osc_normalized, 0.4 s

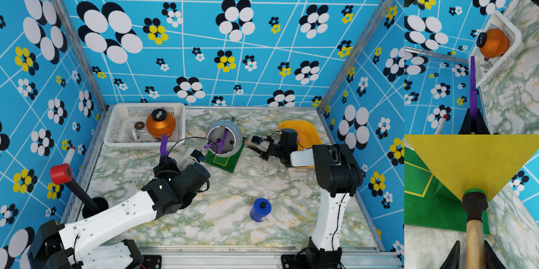R 489 -161 34, 56 71 -43, 81 -37 45, 28. L 276 196 244, 89 37 -28, -12 -41 -90, 8. Camera -126 86 876, 62 -2 -78, -1 -100 2

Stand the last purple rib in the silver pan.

[-0.002, 0.002, -0.005, 0.000, 0.009, 0.001, 0.40, -0.084, -0.278, 0.170, 0.319, 0.188, -0.293, 1.00]
